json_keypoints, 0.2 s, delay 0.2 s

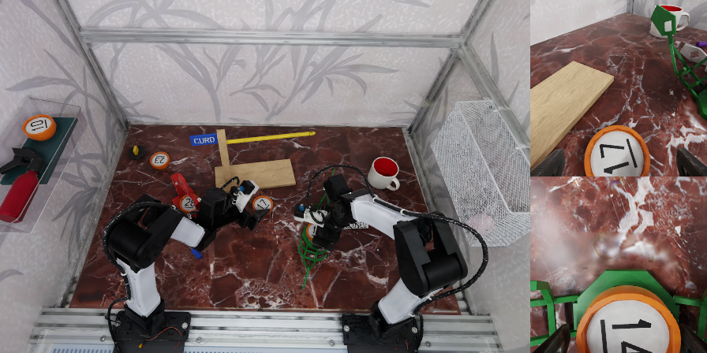R 270 -160 32, 7 29 -95, 95 -30 -2, 87. L 356 33 75, 58 -74 -35, -78 -62 2, 87. Camera -146 6 945, 57 0 -82, 2 -100 1
{"right": {"points": [262.0, -195.1, 146.7, 219.3, -143.9, 33.5, 321.4, -176.6, 30.9]}, "left": {"points": [286.2, 121.4, 116.3, 313.6, -0.5, 75.5, 397.5, 66.0, 73.7]}}

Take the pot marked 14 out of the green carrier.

{"right": {"points": [263.7, -191.4, 146.7, 223.5, -140.2, 32.4, 325.8, -173.6, 32.2]}, "left": {"points": [286.2, 121.4, 116.3, 313.2, -0.9, 75.5, 398.0, 66.4, 73.7]}}
